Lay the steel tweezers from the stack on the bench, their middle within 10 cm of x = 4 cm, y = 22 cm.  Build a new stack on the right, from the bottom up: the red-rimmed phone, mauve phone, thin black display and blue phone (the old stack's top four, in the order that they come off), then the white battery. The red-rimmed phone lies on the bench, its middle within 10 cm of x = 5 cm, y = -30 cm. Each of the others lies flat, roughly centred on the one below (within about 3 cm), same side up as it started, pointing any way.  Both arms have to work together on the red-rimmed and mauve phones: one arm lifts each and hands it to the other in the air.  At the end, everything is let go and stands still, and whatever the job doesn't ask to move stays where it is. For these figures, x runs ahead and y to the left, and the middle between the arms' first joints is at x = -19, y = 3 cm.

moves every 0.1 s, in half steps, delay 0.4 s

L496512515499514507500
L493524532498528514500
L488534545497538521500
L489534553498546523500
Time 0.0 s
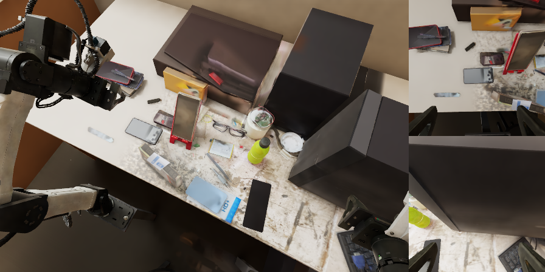C567 R592624260536556574590498457094 L432622337521587544589501455094

L491526553501552522500
L492516554506554522500
L492516554507554521500
L492518554506556522500
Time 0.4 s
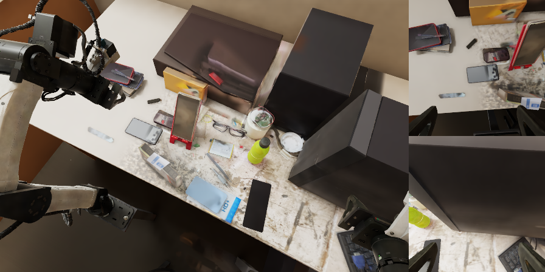C567 R592624260536556574590498457094 L430628341518591537584505446094

L490522555506554522460
L488524559504554522460
L487526557503552525460
L483528559503552525472
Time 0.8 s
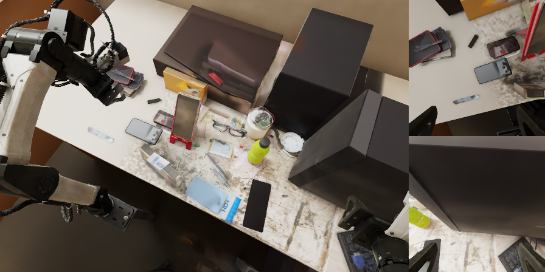C567 R592624260536556574590498457094 L429633347516594531571511430094

L481532555501552526481
L479534554502552528495
L477538555502550528500
L477540555500550529500
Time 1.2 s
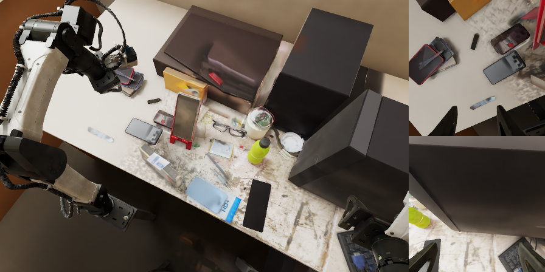C567 R592624260536556574590498457094 L428639355514596526550516415046

L478542557500550529500
L478544557501550530500
L477546555499550531500
L479546554499550531500
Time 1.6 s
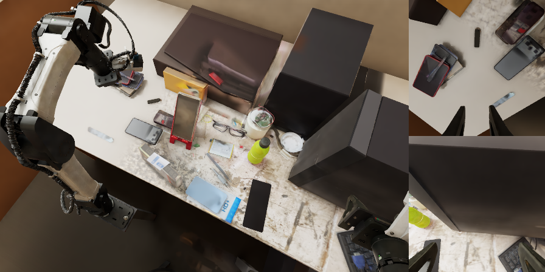C567 R592624260536556574590498457094 L426647364507598521523519404028

L480548556499550531500
L481550553497550532500
L481552555496550530500
L484552560496548530500
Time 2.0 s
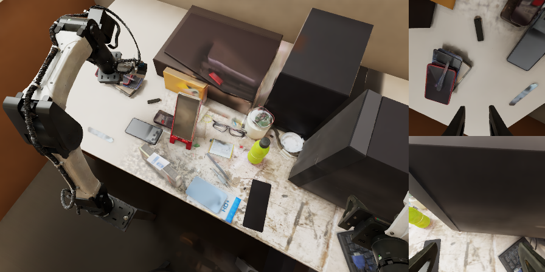C567 R592624260536556574590498457094 L423655371498598518498518402028

L490550560498542525500
L497546554498534521500
L501536546499528516500
L504522531499520512500
